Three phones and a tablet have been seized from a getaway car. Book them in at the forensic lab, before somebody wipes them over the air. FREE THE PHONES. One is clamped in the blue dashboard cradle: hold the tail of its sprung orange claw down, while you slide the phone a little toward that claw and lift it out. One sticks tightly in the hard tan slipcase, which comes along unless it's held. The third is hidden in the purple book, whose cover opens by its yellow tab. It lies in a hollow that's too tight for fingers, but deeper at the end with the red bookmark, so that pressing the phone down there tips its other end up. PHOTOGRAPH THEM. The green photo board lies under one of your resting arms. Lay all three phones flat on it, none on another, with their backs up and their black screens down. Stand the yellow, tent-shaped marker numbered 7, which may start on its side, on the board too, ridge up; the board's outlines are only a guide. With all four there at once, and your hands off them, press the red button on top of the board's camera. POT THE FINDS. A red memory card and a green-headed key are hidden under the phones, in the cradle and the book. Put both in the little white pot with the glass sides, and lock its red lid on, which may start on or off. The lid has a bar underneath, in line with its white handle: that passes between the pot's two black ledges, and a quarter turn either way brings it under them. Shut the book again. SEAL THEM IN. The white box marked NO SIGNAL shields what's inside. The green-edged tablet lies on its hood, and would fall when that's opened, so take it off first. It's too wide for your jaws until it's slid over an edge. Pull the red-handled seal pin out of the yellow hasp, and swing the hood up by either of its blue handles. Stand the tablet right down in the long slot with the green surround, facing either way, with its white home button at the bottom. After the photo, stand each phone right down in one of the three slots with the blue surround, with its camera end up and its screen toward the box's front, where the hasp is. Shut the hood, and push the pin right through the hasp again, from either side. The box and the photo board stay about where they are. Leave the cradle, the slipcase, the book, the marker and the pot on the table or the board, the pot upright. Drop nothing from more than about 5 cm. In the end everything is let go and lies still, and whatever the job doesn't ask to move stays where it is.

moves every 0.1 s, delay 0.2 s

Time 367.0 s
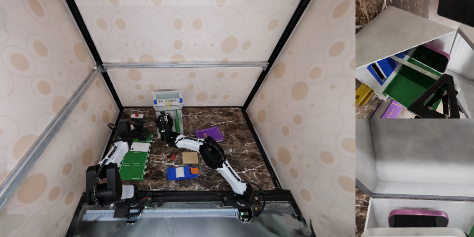C550 R476680404489513598599497512071 L452680379548547574500416554094

R504496507502501504490
R504496507502501504490
R503496507502501504490
R502496505502501503490
R500496502
R498496500
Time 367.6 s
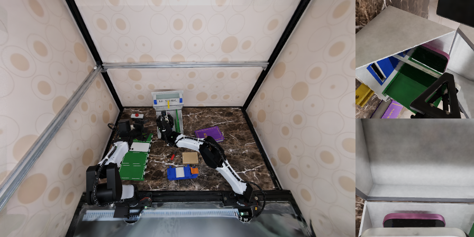C550 R477680405490512599599498510071 L452680379548547574500416554094

R498495499
R498495499
R498496498
R498497498
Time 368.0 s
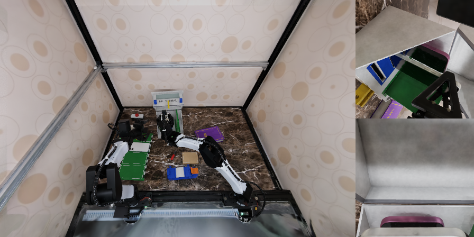C550 R477680406490511599599499510071 L452680379548547574500416554094

R499498499
R500498500
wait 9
R500498499500500501507 L498506497497498502500
R500497499501500501500 L495512494493497503500
R501497499 L491520490487494508500
R502498499 L487526486482492512500
